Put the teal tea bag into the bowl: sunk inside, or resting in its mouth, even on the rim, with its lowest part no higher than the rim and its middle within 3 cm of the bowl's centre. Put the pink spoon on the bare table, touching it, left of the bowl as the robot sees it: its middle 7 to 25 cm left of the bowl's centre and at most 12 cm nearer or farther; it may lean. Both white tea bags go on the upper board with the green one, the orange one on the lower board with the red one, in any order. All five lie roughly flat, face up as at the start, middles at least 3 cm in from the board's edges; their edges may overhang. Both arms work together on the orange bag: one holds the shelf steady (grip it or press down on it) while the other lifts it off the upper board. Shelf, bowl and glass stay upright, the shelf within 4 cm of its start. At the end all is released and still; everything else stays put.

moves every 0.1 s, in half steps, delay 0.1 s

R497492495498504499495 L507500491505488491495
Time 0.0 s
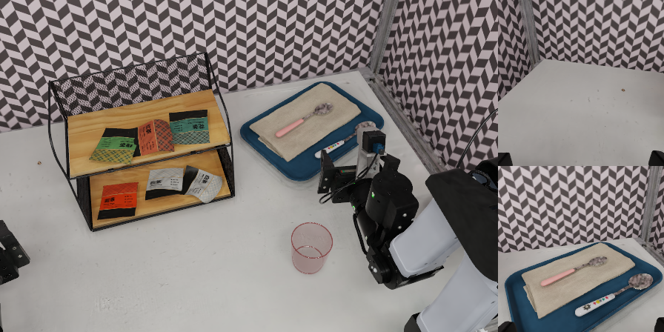C550 R542652389485510598599502515092 L383658347449515585586500551092

R496486491496506499495 L512502480508476479495
R490474485496508499494 L537502477510472472494
R480466482494506498494 L553502475511472468494
R478476481490506499494 L554504476509474469494
R480488482485508496494 L553516475502476469494
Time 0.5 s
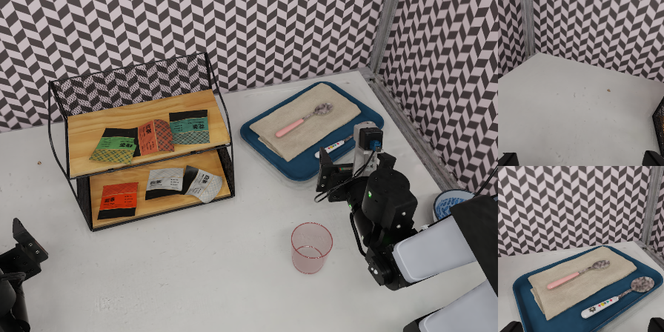C550 R539647387485510598599502515083 L394657347447517583583487555083

R481502480479508492494 L552522477499480473494
R479508478475506491494 L559522483497482472494
R488508482479506492494 L543516487498484479494
R486498482481506493494 L544510491500486479494
R481488480483506493494 L550508493501488480494
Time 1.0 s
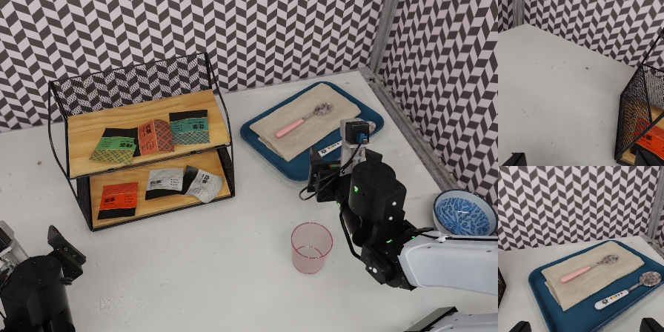C550 R533644383485518597599501515072 L409661345448525582578474557072

R472474475487506496494 L565506497502492478494
R481474480490506497494 L552502498503492482494
R477476479488506497494 L550508499501490482494
R469474477487506496494 L553516502499492481494
R454460473488502499494 L566516508497494481494
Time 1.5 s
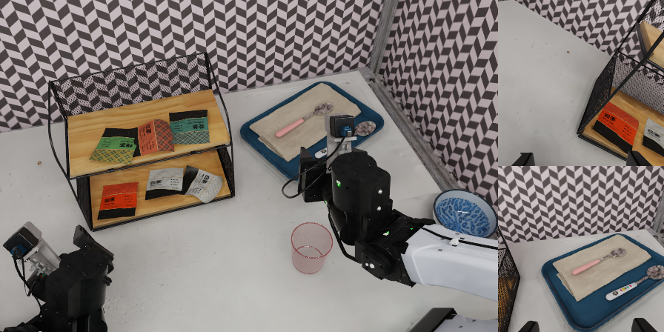C550 R525639378484525596599500517061 L423661346453530583574462556061

R470464479492504500494 L548514505498494485494
R467472483490504497494 L545514508496492484494
R459476482487502496494 L549518511496492484494
R437468480487498496494 L563518520495494482494
R452476487488500497494 L551516512496496486494
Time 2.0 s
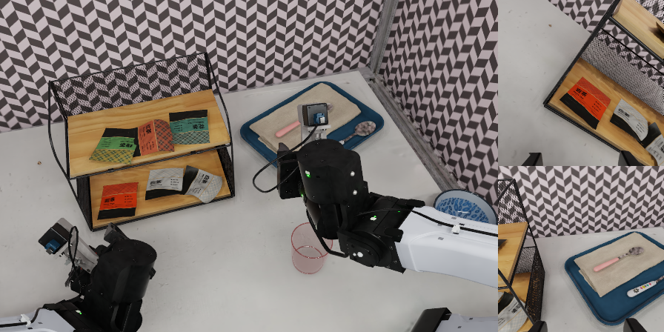C550 R514632374480530593598501521051 L438662349459536584569452555051

R453486489487500496494 L546518515496494486494
R448494492483500493494 L550520522496494486494
R430488491483496493494 L566522533495494482494
R448488492489498495494 L550518522496496486494
R454490493489498495494 L548518522496496486494
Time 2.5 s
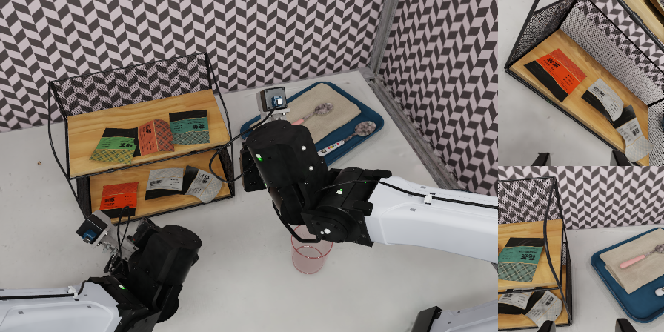C550 R499628373475538589596501526040 L451665355463542583562444555040

R454492495490498493494 L552524523494496486494
R440486498490498493494 L568524533495498482494
R454488495491498493494 L554522523494498486494
R470492496493500494494 L543520518494498490494
R483494495495500495494 L535520516493498494494
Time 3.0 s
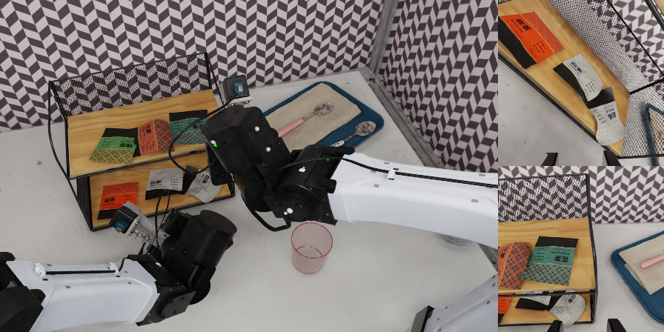C550 R488625373473544585595501530029 L463667361468546583554437556029

R484492498497500495494 L537518516493498494494
R484492498499500496494 L534518513495500496494
R486492498499500498494 L526516511494500498494
R488492497501500498494 L519516507494500500494
R492492498501500498494 L515514506495500503494
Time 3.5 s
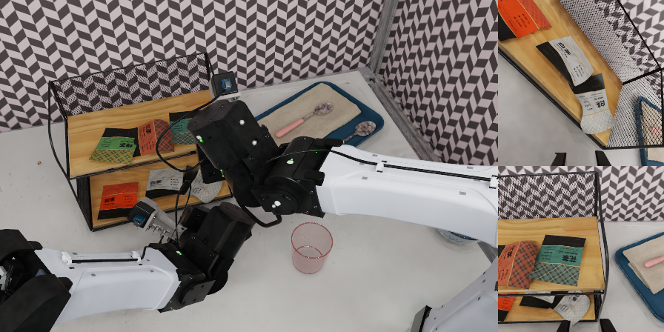C550 R485625373473547584595499531018 L470668365471548583550434556019

R497492497501500498494 L513512506495500503494
R496492499501502498495 L513510506495500505494
R496492499500502500495 L515510506495500505495
R496494499500502500495 L515510506496500505495
R501496498500502500495 L510512503496500505495
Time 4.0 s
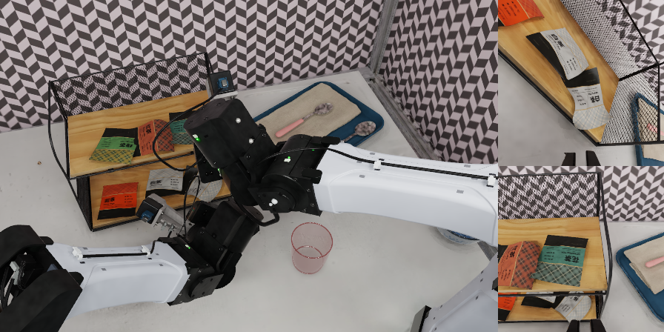C550 R484624372473547584595499531006 L474668367472549583549433556007

L502512499496500507495
L498510499496500507500
R502496501 L498508499496500505500
L498508499496500505500
L498508499496500505507
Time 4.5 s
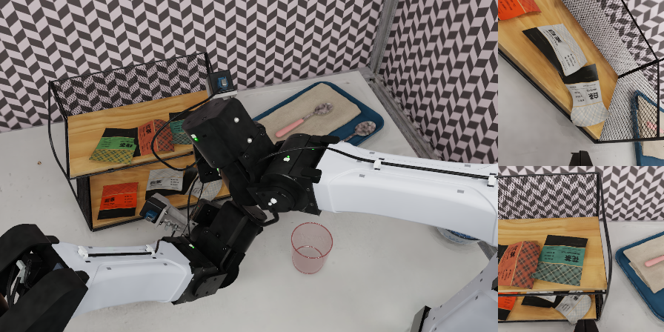C550 R484624372473547584595499531000 L475669367472549583550434556000

L498508499496500505500
L498506499496500505500
L499504498
L498500499
hold
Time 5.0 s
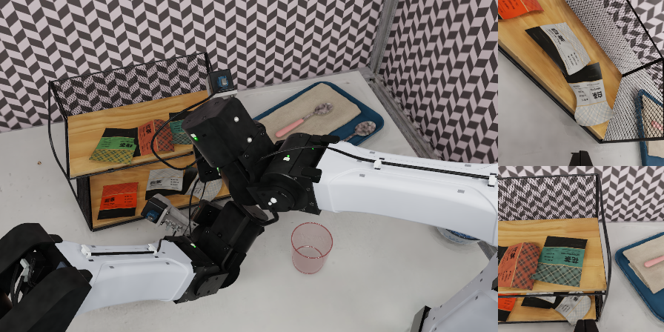C550 R484624372474547584595499530000 L475670367471550582551435557000

hold
hold
L502506521502496492500
L503512542502494484500
L501524565502492478500
L490530580501488473500
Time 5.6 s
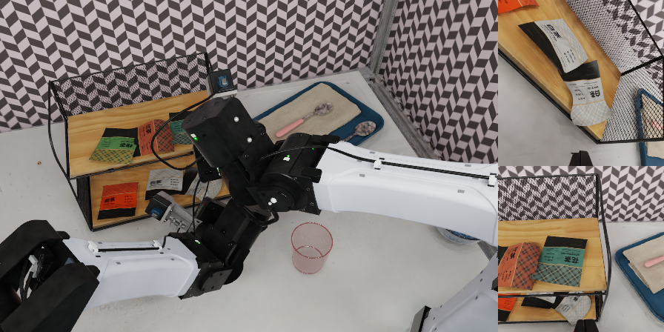C550 R484624372474547584595499530000 L476671370471550582550435558000

L489526570501488475500
L493524571503488476500
L495524571503488474500
L495522563502490478500
L486526565501488480500
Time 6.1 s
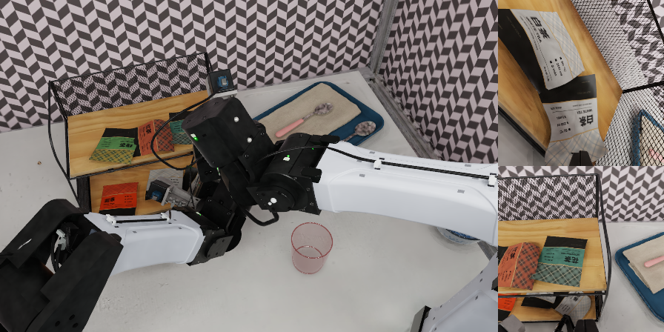C550 R484624372474547584595499530000 L474676385470553580537429560000

L486526567501488482500
L493528556502492484500
L494532538503494488500
L492540512500498494500
L496542505499498496500
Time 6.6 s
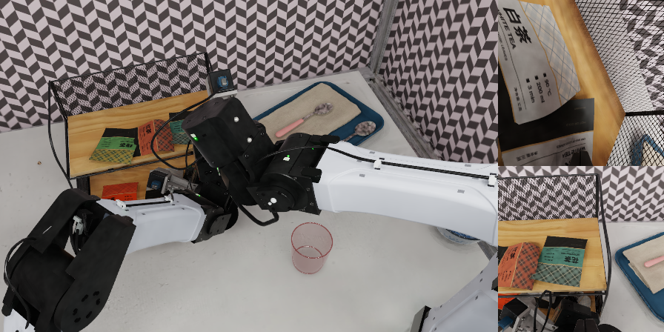C550 R484624372474547584595499530000 L472681395469554578529427562000

L499526504502498494500
L497522503
L513510506504514493500
L530498512509530490500
L536496506508544492500
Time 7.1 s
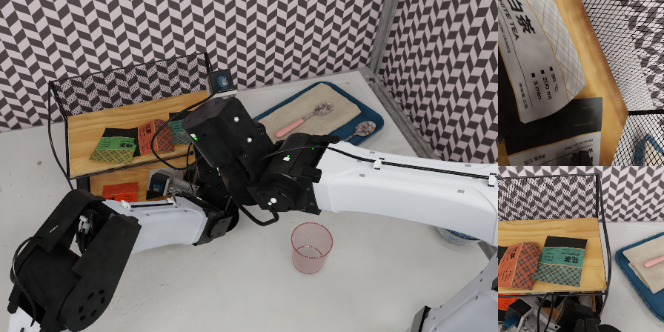C550 R484624372474547584595499530000 L473682397471552580529425559000

L538492496506554493500
L538494484501562496500
L540496474498566499500
L540500468498568501500
L537502463495568503500
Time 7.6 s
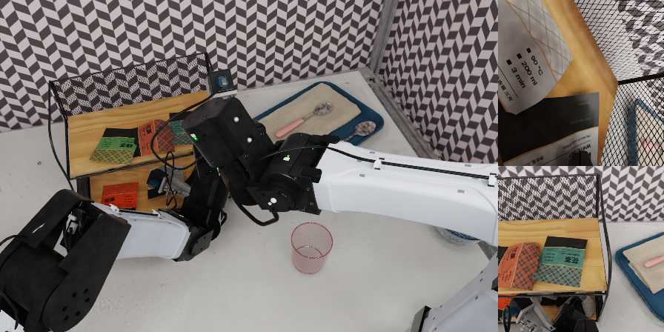C550 R484624372474547584595499530000 L477683395495550586542423547000

L536506458495566503500
L535510456493566502500
L532510451493566502500
L531512446493564502500
L524512442493554502500
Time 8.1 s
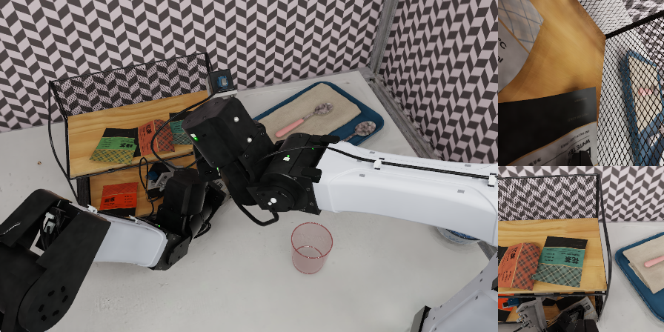C550 R484624372474547584595499530000 L480683390523551583557424531000

L519512441494542500500
R487512517493504502500 L513516437491530502500
R474522534486508504500 L507520436489522501500
R464532556482512503500 L507494460501514498500
R465538567479516502500 L511464484511510491500
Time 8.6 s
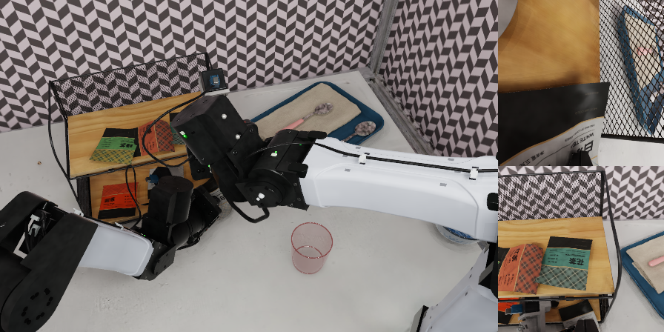C550 R480626375475549583596500529000 L482684382538553576563425521000

R475534560479514502500 L510446503518506488500
R476538558476514497500 L500448506516494488500
R479546554472514494500 L492450508512484487500
R484544550475514493500 L488454507510480488500
R486550550475514491500 L486452498506470485500
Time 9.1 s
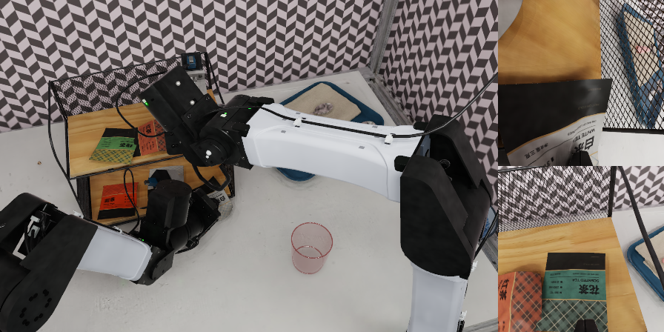C550 R472632388483559579598502519000 L482684382537552577562424521000

R485550554474514491500 L486450492504462485500
R485538548479512494500 L488450490504464485500
R486536544485510496500 L485452487502458484500
R489534539492506498500 L480456484500450484500
R497538526493504496500 L479460478498448483500
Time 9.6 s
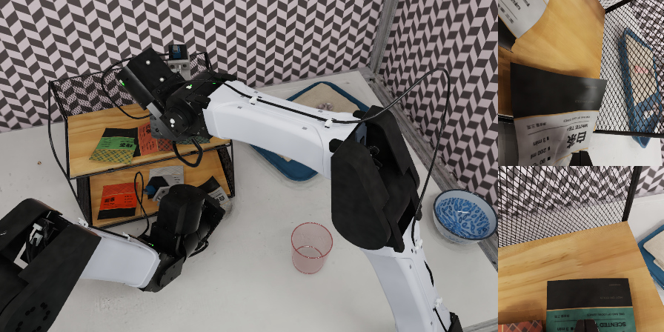C550 R466638399491566574599501512000 L481681380524552582554423533000

R509548513491502493500 L483458472498448483500
R515536506491502493500 L474456480503456482500
R514526502493502496500 L468452489505464481500
R512524501495502496500 L440456498509468482500
R512522501495502496500 L415466499509470484500
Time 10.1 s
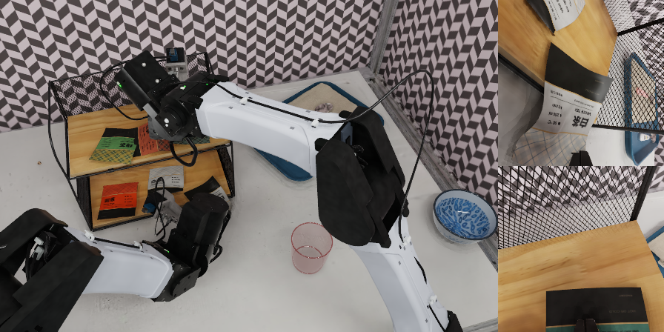C550 R465642401492567574599500511000 L480679376507553585542421546000

R512524501495502496500 L415474499506474485500
R501512498499488502500 L422480526505482489500
R488500492504476507500 L437480547505492489500
R486494490504474507500 L454480547507498491500
R493494479501472504500 L466482557507502491500
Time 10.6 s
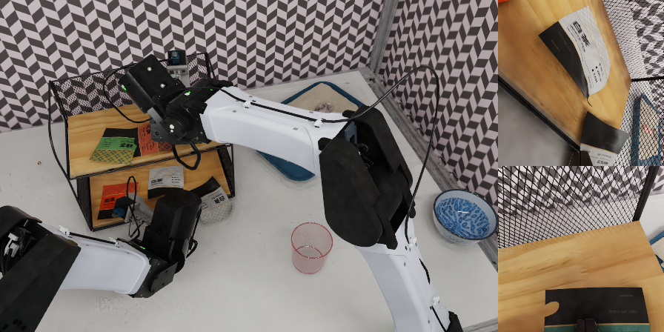C550 R465642401489565575599501514000 L464679378496554584534422552000

R498496470498472499500 L481490555506504493500
R506498464496472499500 L485496554505504495500
R507500467495476496500 L483498547504502495500
R506500472495482496500 L488496534504502495500
R509504474493486494500 L491494525504502495500
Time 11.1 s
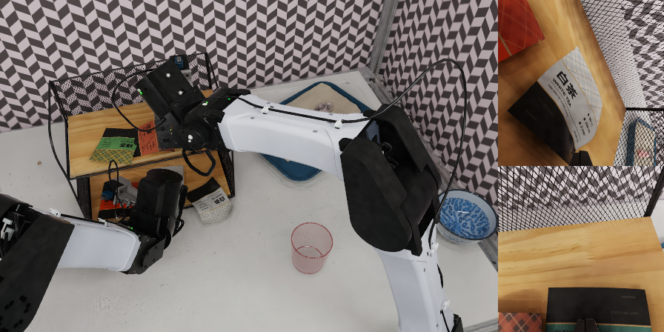C550 R466642398479565573597503526000 L458679388496553585531420552000

R515506475493488494500 L493496517
R520508472492490492500 L493498517503502497500
R522510473492492492500 L491496516
R523512475492494492500 L491496516503500497500
R526514474490494491500 L493494517
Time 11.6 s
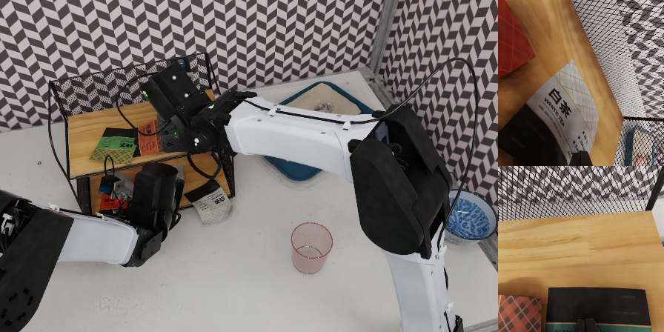C550 R467642396477565572596502529000 L457679391496553585531420551000

R526516472491494489500 L493496517503498497500
R523516475491494489500 L494496513
R522516479491494489500 L493498509
R518516480491494489500 L494498507
R517516482493496490500 L494496507
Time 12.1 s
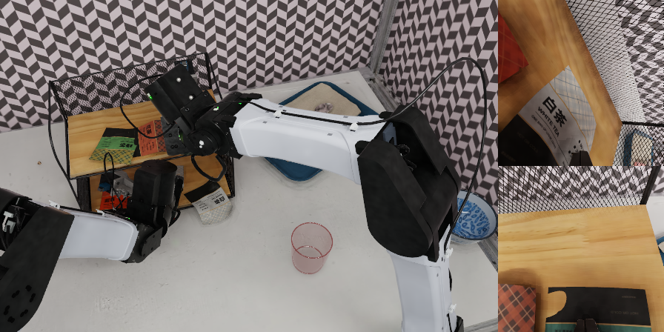C550 R469642395477566572596502529000 L456679393495553585530420551000

R517516482493496490500 L496496505
R517516482493496490500 L496496505
R517516484492496492500 L496496505
R512514487492496492500 L499496504
R508512492493498494500 L503496503
R505512495495498496500 L505494504
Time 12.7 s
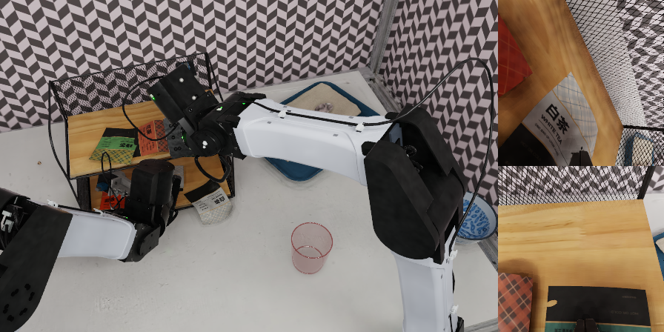C550 R470642393477567570595501531000 L455679393495553585530420552000

R505512497 L504496501
R505510497 L504496501
R504510499
R504510499
R502510499
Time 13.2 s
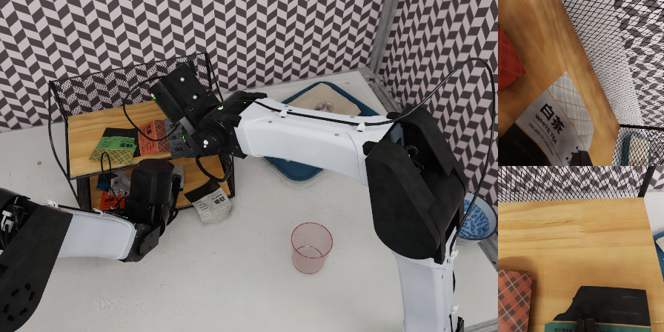C550 R470643393476568570595501531000 L456678394495552585529419551000

R502510499
R502508499
R502508499
R502508499
R502508499
R502508499
R502508499
R502508499
R502508499
R504508495 L501508504499500498500
R505508489 L502516509495502496500
R505508491 L504526514493502496500
R505508491 L502532515490502497500
R484484504508500508500 L497534512488500499500
R469460516515500521500 L492534508487498501500
R464454519518500524500 L491528504489498501500
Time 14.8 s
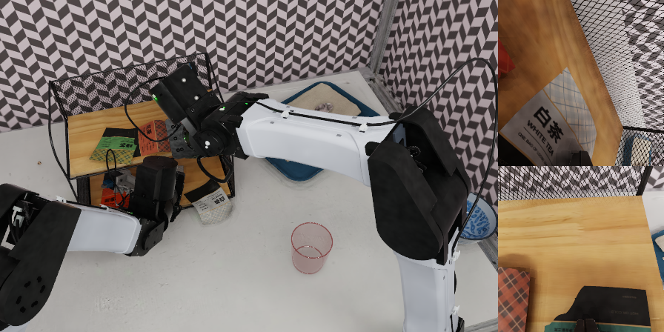C550 R471643392476568570595501531000 L457681397497553585527419552000

R461448522520500526500 L492526500489500501500
R458442524520500526500 L491526493489500503500
R463426521518500524500 L489518480494498500500
R468408518517502521500 L488512468498498499500
R481398509519508520500 L487512449
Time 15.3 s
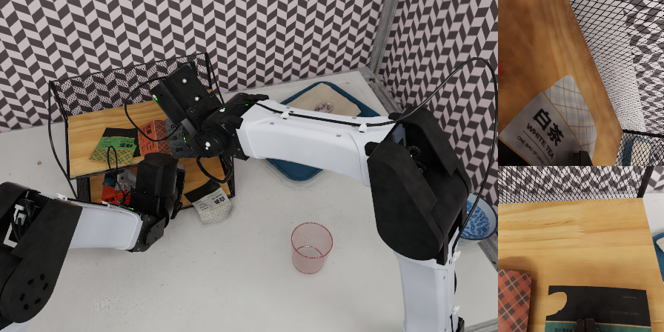C550 R470642393476567570595501531000 L457681398498553585526419552000

R492390500522514519500 L487512434495498503500
R505392481526518518500 L485508434493498504500
R517392461529518516500 L490504439493498504500
R523394448529518516500 L490504445495498503500
R514394448529514523500 L489504441495496503500
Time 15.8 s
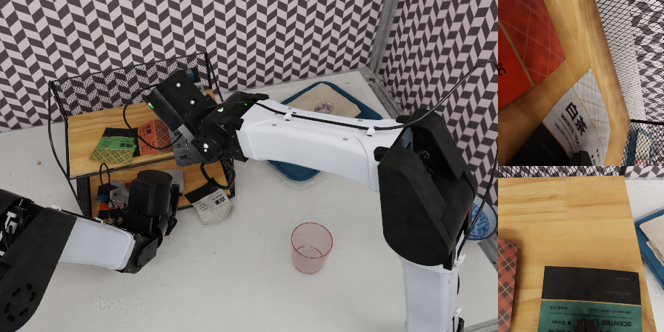C550 R475642386485571569596494528000 L456682389498553585525418552000

R501398452531510529500 L487506434495496503500
R491418464529506529500 L491506427495496505500
R482434474525502528500 L494506426495496505500
R473426499525504530500 L498508431492498506500
R467416514526506534500 L501510436490500506500
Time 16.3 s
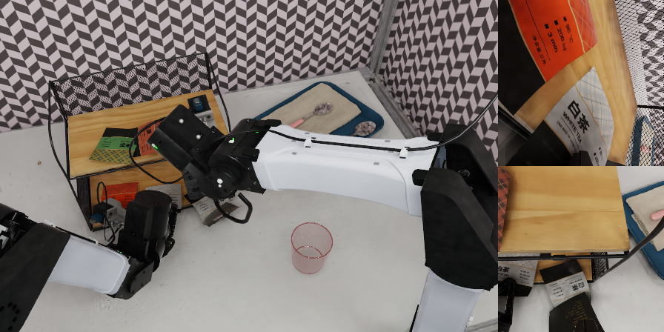C550 R482645372490573568595487528000 L456683378497554584525419553000

R463402523529506537500 L503482468504500499500
R462400525529506537500 L504452495517498492500
R462400525529506537500 L501440511521496491500
R462400525529506537500 L496442505514496496500
R460406524527504537500 L491452495504496501500
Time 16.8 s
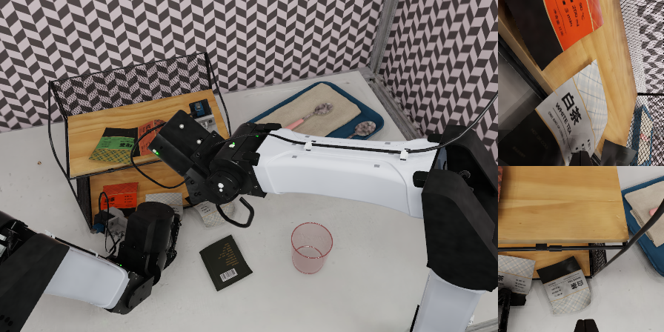C550 R482644372490572569595487527000 L458682374500553585525418551000

R461420522524504532500 L484454483493500517500
R466442519518502526500 L478460473485504531500
R471466515511502520500 L480470476485510546500
R480482511506500514500 L484478481489516555500
R486490506504500509500 L486494482490518559500
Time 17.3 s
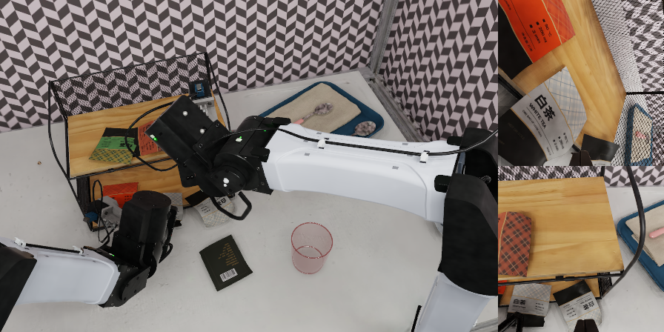C550 R479634374484563576597496524000 L456675373496555584534422552000

R491494504 L486498482491520562500
R495498503 L489492489496520561500
L490488491498520560500
L491488493500520560500
R500504500 L491492493500522560500
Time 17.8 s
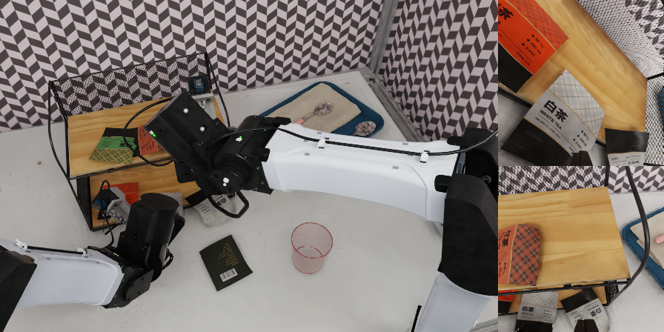C550 R477633375481561577597499524000 L456676370490556582563440549000

R500506500 L491494493499522562500
R501506498 L491498495500520560500
R501506498 L491502493497520562500
R500506500 L492506492497520562500
R501506498 L490506491497520562500
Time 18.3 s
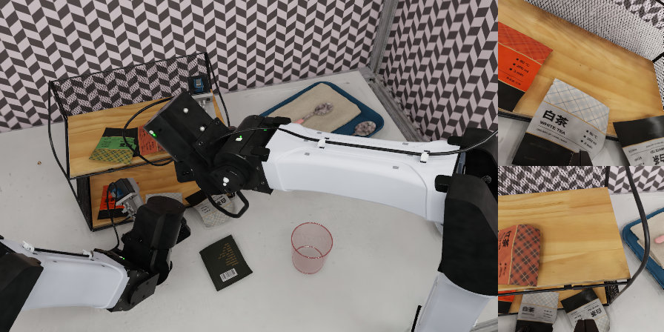C550 R477633375481561577597499524000 L456676370484552584585464538000

R501506498 L490506493500520560500
R501506498 L491510489499520558500
R500506500 L489514487497518557500
R500506500 L490516485494512544500
R501506498 L490518485495508532500
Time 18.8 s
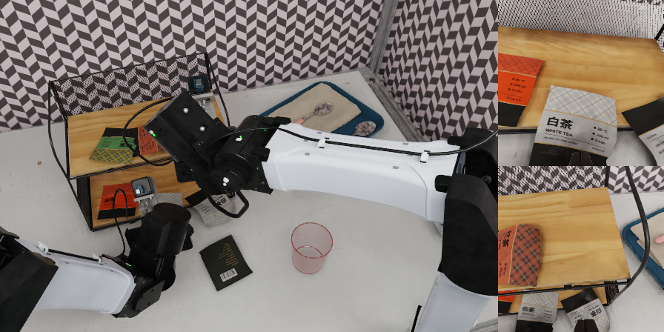C550 R477633375481561577597499524000 L455677369481547586596492526000

R501506498 L488516484496504522500
R500504500 L487514486496502515500
R500504500 L489510487497500512500
R500504500 L491508489497500510500
R500504500 L491508489498498508500
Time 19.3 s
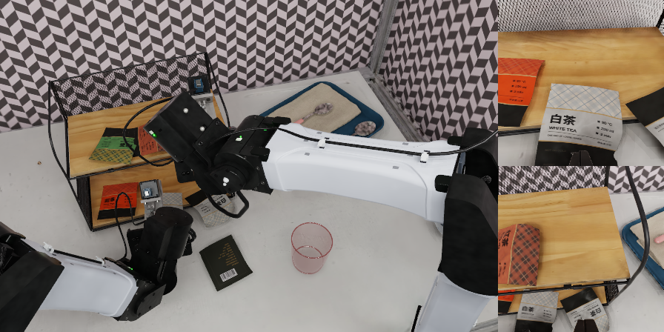C550 R477633375481561577597499524000 L455678368480547586597501523000

L491508489498498508500
L492508492498498506500
L493506494
L497502497
hold
